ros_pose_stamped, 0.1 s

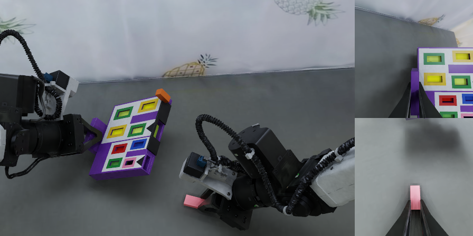R 192 -43 14, 23 62 -75, 94 -35 -1, 18. L 320 154 58, 39 -65 -65, -29 -76 58, 12. Camera -183 35 808, 58 -4 -81, -7 -100 0
right_pose: {position: {x: 0.1917, y: -0.0433, z: 0.0139}, orientation: {x: -0.769, y: -0.532, z: -0.290, w: 0.204}}
right_gripper: {position: 0.0177}
left_pose: {position: {x: 0.3200, y: 0.1540, z: 0.0579}, orientation: {x: 0.907, y: -0.067, z: 0.242, w: 0.339}}
left_gripper: {position: 0.0120}

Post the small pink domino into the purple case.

right_pose: {position: {x: 0.1895, y: -0.0449, z: 0.0549}, orientation: {x: -0.776, y: -0.528, z: -0.284, w: 0.198}}
right_gripper: {position: 0.0000}
left_pose: {position: {x: 0.3200, y: 0.1538, z: 0.0582}, orientation: {x: 0.906, y: -0.068, z: 0.243, w: 0.339}}
left_gripper: {position: 0.0000}
